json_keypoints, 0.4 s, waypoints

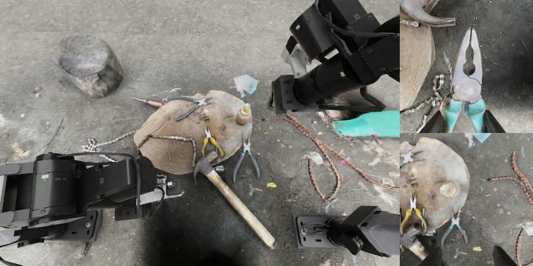R 275 -198 448, 30 9 -95, 13 -99 -5, 54. L 77 110 333, 7 -30 -95, -99 -14 -2, 43. Camera 37 -12 808, 40 1 -92, 3 -100 0
{"right": {"points": [238.4, -208.5, 562.3, 270.0, -161.2, 450.3, 279.4, -234.6, 446.5]}, "left": {"points": [68.6, 146.7, 446.9, 45.5, 106.0, 332.1, 107.7, 115.0, 333.6]}}

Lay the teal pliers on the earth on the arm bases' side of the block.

{"right": {"points": [247.0, -135.9, 517.1, 273.0, -95.6, 403.0, 281.1, -155.3, 399.7]}, "left": {"points": [1.3, 137.6, 459.2, -8.3, 85.9, 350.9, 11.6, 86.8, 350.6]}}
